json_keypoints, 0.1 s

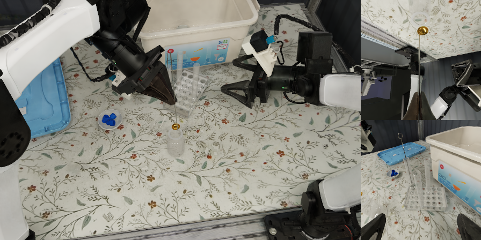R 332 -186 147, 46 83 -30, 86 -50 -7, 90. L 235 -25 214, -43 -61 -67, 81 -59 1, 1. Camera -141 8 711, 54 -8 -84, -14 -99 0
{"right": {"points": [276.5, -285.7, 183.5, 284.3, -157.9, 151.1, 379.5, -213.3, 143.5]}, "left": {"points": [286.5, 47.4, 293.9, 242.9, -31.3, 213.8, 226.2, -19.1, 213.5]}}

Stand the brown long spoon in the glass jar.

{"right": {"points": [276.7, -285.7, 183.6, 284.5, -157.9, 151.1, 379.8, -213.5, 143.4]}, "left": {"points": [286.1, 48.0, 291.9, 241.9, -30.3, 211.8, 225.8, -18.5, 211.7]}}
